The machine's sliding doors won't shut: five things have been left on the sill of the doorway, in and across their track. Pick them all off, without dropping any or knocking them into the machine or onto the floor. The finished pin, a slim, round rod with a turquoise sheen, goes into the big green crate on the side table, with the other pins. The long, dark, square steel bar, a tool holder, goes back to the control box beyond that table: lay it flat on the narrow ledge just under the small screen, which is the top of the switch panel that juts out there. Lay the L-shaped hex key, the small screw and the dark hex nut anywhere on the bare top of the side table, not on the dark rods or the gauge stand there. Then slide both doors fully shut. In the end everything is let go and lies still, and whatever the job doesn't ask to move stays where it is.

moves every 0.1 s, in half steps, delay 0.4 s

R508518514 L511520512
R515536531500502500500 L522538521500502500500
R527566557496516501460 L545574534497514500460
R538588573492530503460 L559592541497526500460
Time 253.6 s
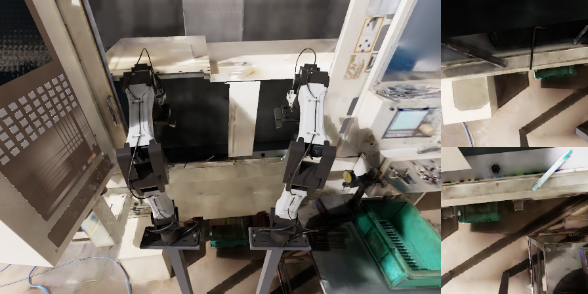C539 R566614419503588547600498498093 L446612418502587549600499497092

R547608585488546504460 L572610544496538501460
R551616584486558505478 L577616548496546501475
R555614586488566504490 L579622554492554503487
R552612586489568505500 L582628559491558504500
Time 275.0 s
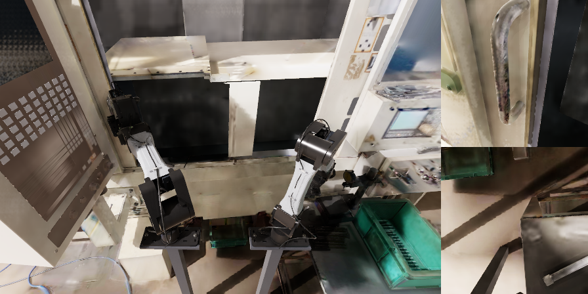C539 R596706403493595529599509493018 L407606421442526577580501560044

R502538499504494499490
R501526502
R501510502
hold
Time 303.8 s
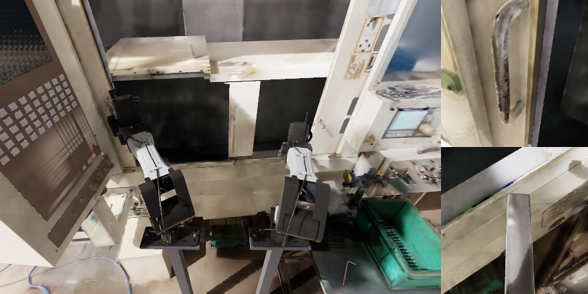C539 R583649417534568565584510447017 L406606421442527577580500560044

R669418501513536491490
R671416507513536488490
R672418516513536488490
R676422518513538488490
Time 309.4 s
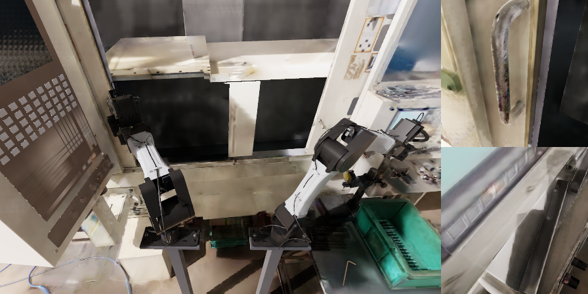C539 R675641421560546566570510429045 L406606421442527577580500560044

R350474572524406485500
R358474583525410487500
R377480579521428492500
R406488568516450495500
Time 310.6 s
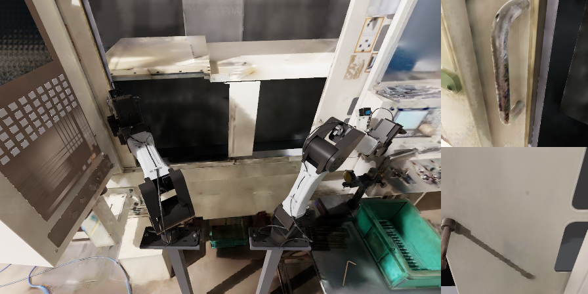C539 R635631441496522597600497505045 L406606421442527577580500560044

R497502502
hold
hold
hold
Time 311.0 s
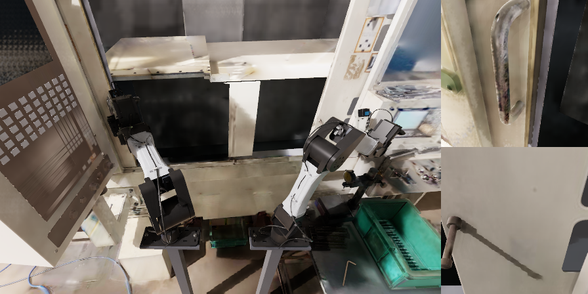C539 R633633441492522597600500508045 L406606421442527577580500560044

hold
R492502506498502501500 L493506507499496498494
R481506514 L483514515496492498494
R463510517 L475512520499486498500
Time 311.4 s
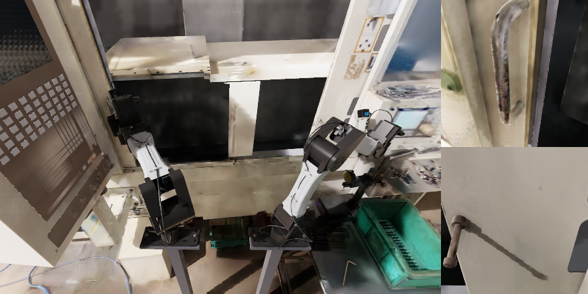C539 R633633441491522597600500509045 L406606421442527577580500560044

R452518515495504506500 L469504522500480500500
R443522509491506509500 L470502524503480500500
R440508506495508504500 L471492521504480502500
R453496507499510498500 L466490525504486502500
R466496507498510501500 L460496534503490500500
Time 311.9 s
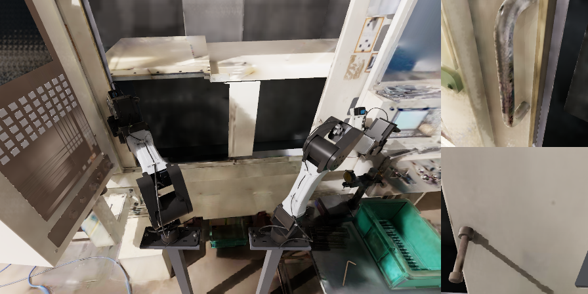C539 R628634446488521597599500512045 L403610424439530573577501564038

R478508518497510502500 L458494538505494504500
R485516531495510504500 L459490539508496504500
R490518537497510502500 L467486526508496504500
R498522538495510504500 L477484519
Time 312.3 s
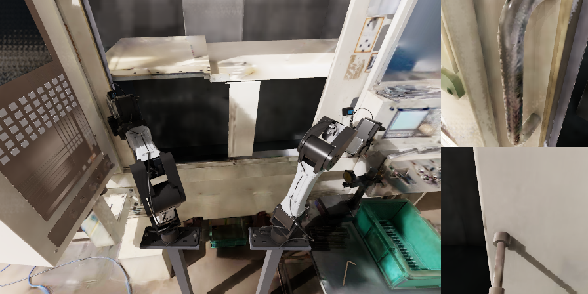C539 R620634449487521597599499513045 L398611429435530569573501568038

R507524530495510506500 L488484511
R514516522495510504500 L493480507
R515502511498510501500 L495480504
R515496507500510500500 L495480504
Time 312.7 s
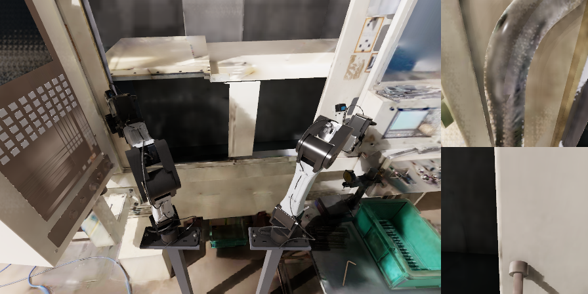C539 R616634456487520597599498514045 L393613434433528569572501570038

R512498503500508500500 L495482504
R511500502498508501500 L495482504
R510502500498508501500 L497486502
R510502500497508500500 L497492502
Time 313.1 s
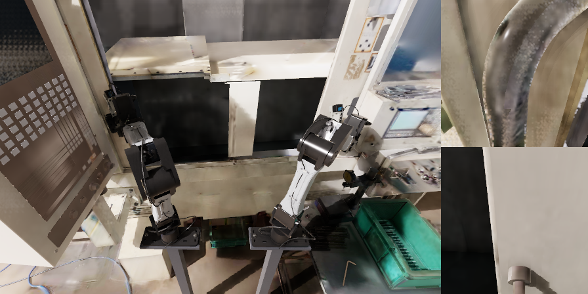C539 R616637458488521597599500512045 L393613435433528569572501570038

R508500501
R504500499
hold
hold
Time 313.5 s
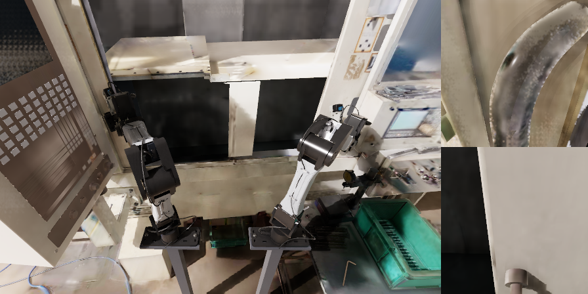C539 R617637458490521597599500510045 L392611435432526569571500570038

hold
hold
R497496500
R497496500
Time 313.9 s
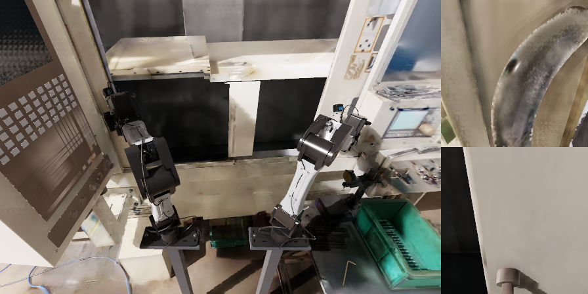C539 R618637459492522597600500508045 L392611435432526569571500570038

R497496500
R499496498
R499496498
R500496500502498499460 L500500500499500498462
R500496500502500499460 L502500499500500500462
R503496500502500499479 L502502499500500500487
R512496499502506496488 L503502500499502498489
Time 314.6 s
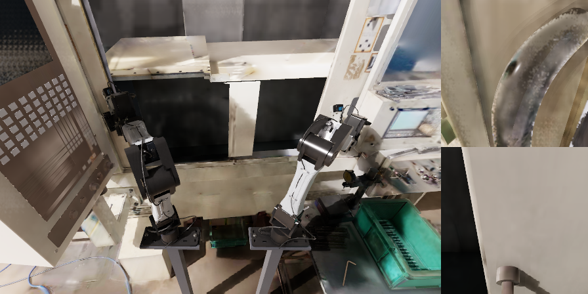C539 R618637459492523597600500508045 L392611435432526569571500570038

R512496499502506496488 L503502500499500498489
R512496499500506497488 L503502500500500500489
R512496499
R512496499
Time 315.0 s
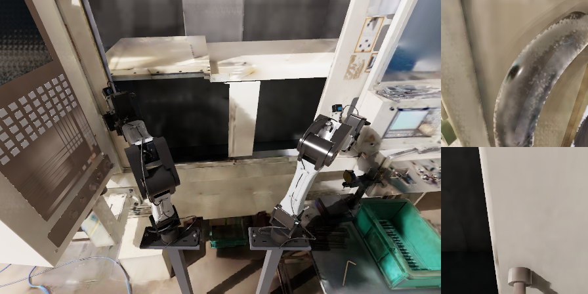C539 R616637459489522597599501511013 L392610435432526569571500570012

R510496500
R510496500
R510496500
R510498500
R508498501
R508498501
R510498500
R510498500
R510498500
R510498500
R510498500
R507496500 L507502500499504498490
R507498500 L517502500499508498490
R508498501 L534502503500514500490
R510498500 L550502504498520501490
R510498500 L574502506497528500490
R510496500 L597502508497534500490
R510498500 L629502511499540498490
R508498501 L651498514500546500490
R507498500 L673498518499552498490
R510496500 L683498518499556498490
R510498500 L689498519500558500490
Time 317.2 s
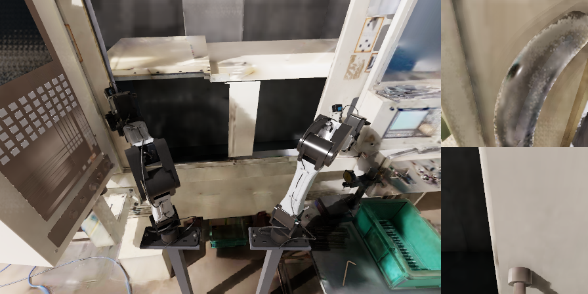C539 R616637459489522597599501511013 L395610435433525570572500569012

R510498500 L691502518499558498490
R507498500 L688502517499558498490
R508498501 L688500517499558498490
R508498501 L689500519499560498490
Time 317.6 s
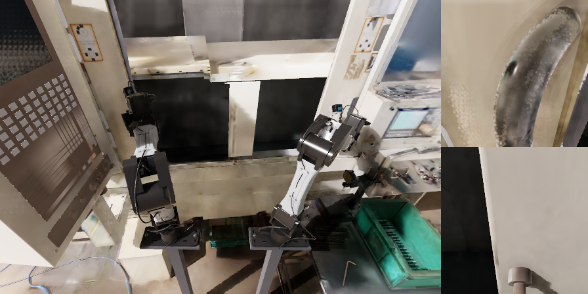C539 R616637459489522597599501511013 L417610438445526580583501556012

R510498500 L691500518499560498490
R510498500 L696500518499564498490
R510496500 L702500519499566498490
R510498500 L709500519497570500490
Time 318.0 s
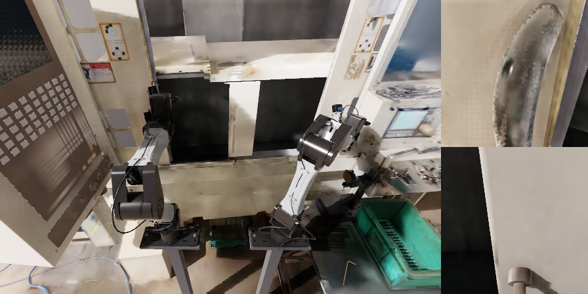C539 R616637459489522597599501511013 L439611440459526587590501543011

R510498500 L717500520497572500490
R507498500 L727500521496578501490
R507498500 L736500522494582499490
R510498500 L744496521494588499490
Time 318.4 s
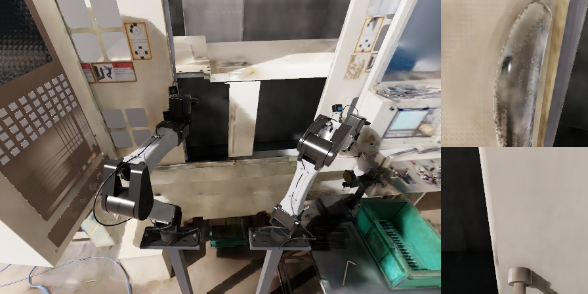C539 R616637459489522597599501511013 L458611442469524592595501532012

R510498500 L751490519497590500490
R508498501 L745490518497590500490
R508498501 L734490516497586500490
R510498500 L711490512497578500490
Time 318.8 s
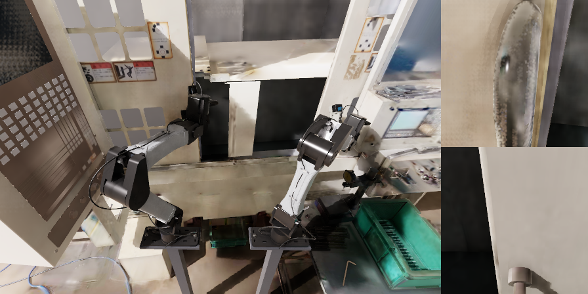C539 R616637459489522597599501511013 L477611444480524595598501520012

R510498500 L685490509499564498490
R510498500 L652496509500552500490
R510498500 L622500508498540501490
R510496500 L594502504498530501490
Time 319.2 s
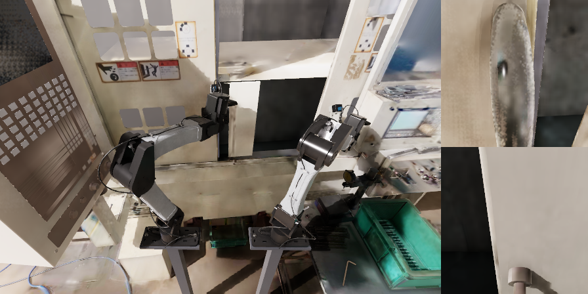C539 R616637459489522597599501511013 L498610447498525597600501501012

R507498500 L584500503497524500490
R508498501 L591500503499524498490
R508498501 L600500504499526498490
R510498500 L598496503500528497490
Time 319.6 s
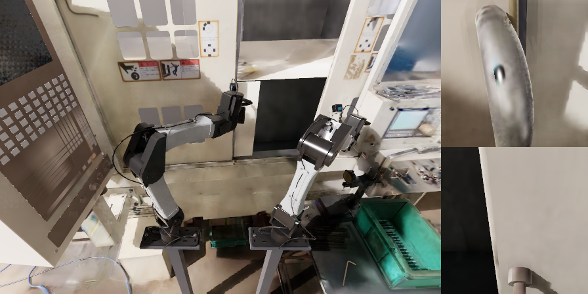C539 R616637459489522597599501511013 L514610448513526596599501486012

R510498500 L596492502502532496490
R510498500 L549492496502530496490
R507498500 L501492492502526496490
R507498500 L508502494499526498490
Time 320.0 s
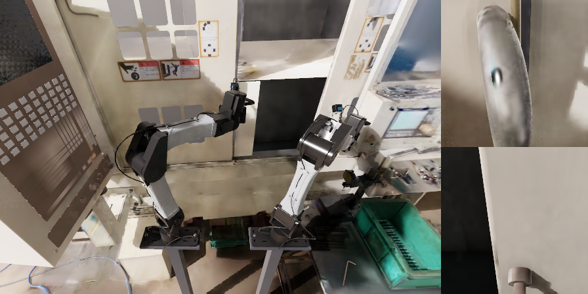C539 R616637459489522597599501511013 L514610448508527596600502492012

R508498501 L516502491497524500490
R510498500 L514502492498518501490
R510498500 L514502492500514500490
R510498500 L514502492500514500490
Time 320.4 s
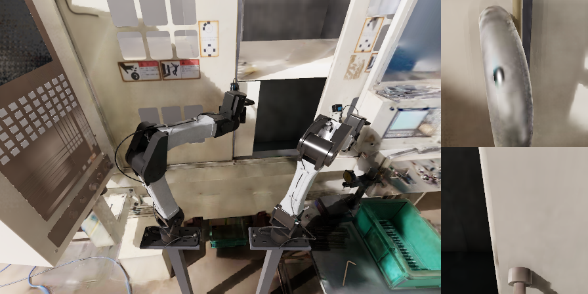C539 R616637459489522597599501511013 L514610449512526596599501487012

R507498500 L514502492500512500490
R508498501 L513502493498510501490
R510498500 L509502496498508501490
R510498500 L508502497498506501490
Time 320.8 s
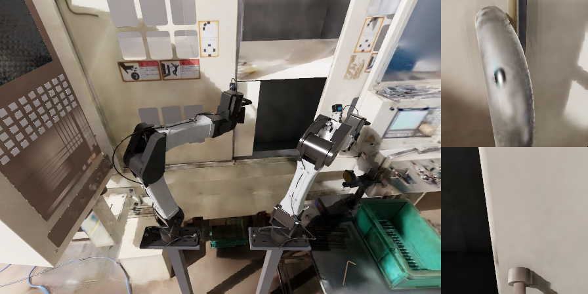C539 R616637459489522597599501511013 L514610449515526595599501485012

R510498500 L506502495
R508498501 L506502495
R508498501 L506502495
R510496500 L506502495
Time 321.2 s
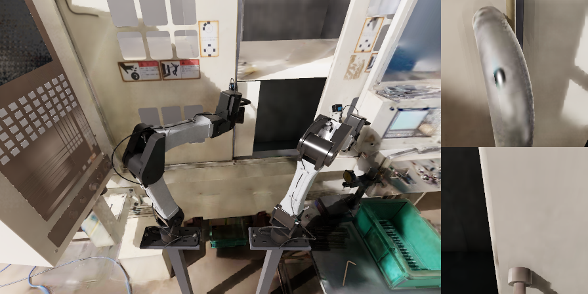C539 R616637459489522597599501511013 L514610449517526595598501482012

R510496500 L506502495
R510496500 L506502495
R508498501 L505502496
R508498501 L505502496
R510498500 L505502496
R510498500 L505502496
R510498500 L505500496
R508498501 L505502496
R510496500 L505500496
R499498498500500497490 L505502496500502500535
R492498499500496497490 L505502496500502500535
R473498497500488497490 L500500500500498500523
R458498493500482497490 L477498512501488502500
R433498492500480497490 L477498512503488500500
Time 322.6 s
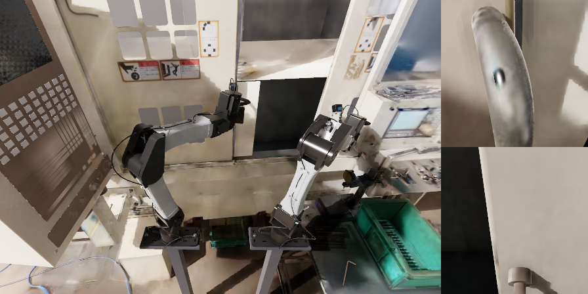C539 R616637459489522597599501511013 L515611448519527594598500480021

R407498488500478497490 L477496512503488500500
R376498486502480499490 L475490489503488500500
R344500482503474500490 L474484464503490500500
R303500477500464507490 L458474429502490499500
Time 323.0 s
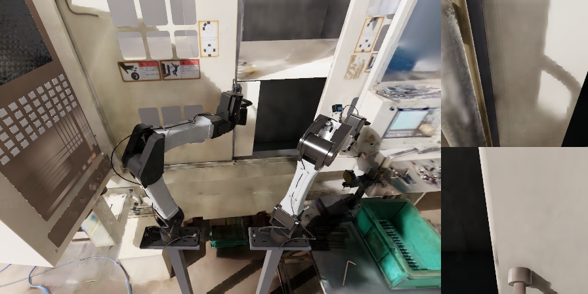C539 R616637459489523597599501511013 L518611446524528593597500475045

R269500475499456516490 L454466402500492497500
R248500473500450520490 L421468411499488496500
R242500472500450520490 L392474430499484496500
R245500472500450520490 L372490452495482496500
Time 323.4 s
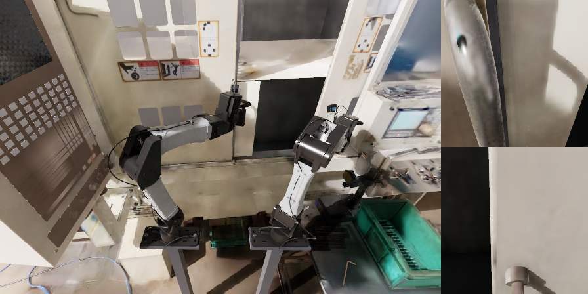C539 R612637458504523597600491498014 L515610441522529593597502477045

R251500473501452522490 L365500467492482499500
R255498475501452522490 L374504475492486499500
R256500474501452522490 L389506477492492499500
R258498476501452522490 L420508481490498500500
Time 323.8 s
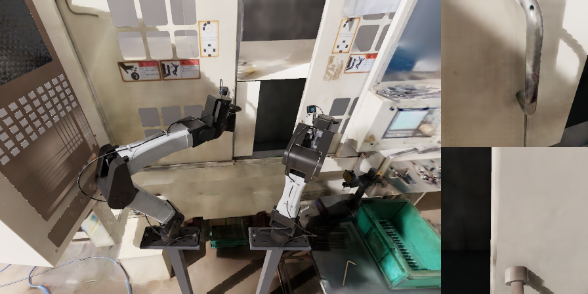C539 R591637456504524597600491499014 L503606427520530593598502479045

R256500474501454522490 L446508487491502501500
R255498475501454522490 L479506495494506502500
R255500475500452520490 L498506501497506502500
R270498476498452521490 L507504503498506501500
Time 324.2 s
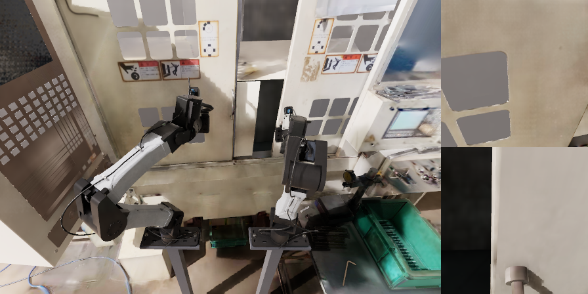C539 R565637453504523597600490499014 L476604421508533594600500492045

R284498478498452521490 L502504503
R307498482498454521490 L501504504
R326498485498458521490 L499506506
R347498487495460521490 L498506504
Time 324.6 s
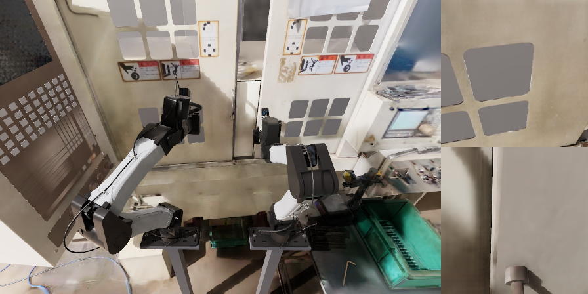C539 R541637451503522597599490499013 L474605419510534593599499489045

R361498489495460521490 L498504504
R371498489495460521490 L501504504
R374498490495460521490 L501504504
R374498490495460521490 L501504502
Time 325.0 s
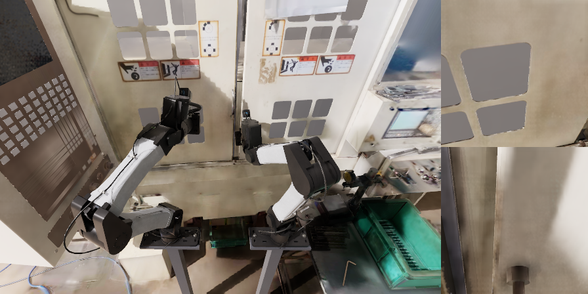C539 R526637449500521598599490502013 L474605419510534593599500489045

R375498492495460521490 L501502502
R377498490495458521490
R377498490495454521490
R440498496495464521490
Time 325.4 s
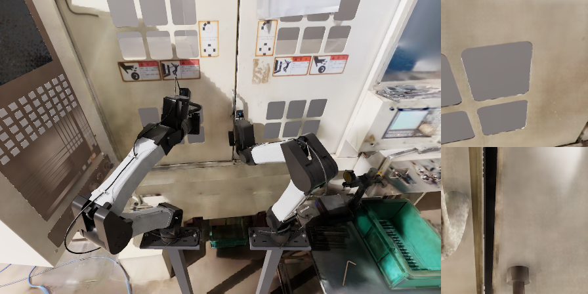C539 R521637449501521598599490501013 L474605420510535593599500489045

R502498503496478522490
R498498501496476522490
R490500500497478520490
R489500498499484516490
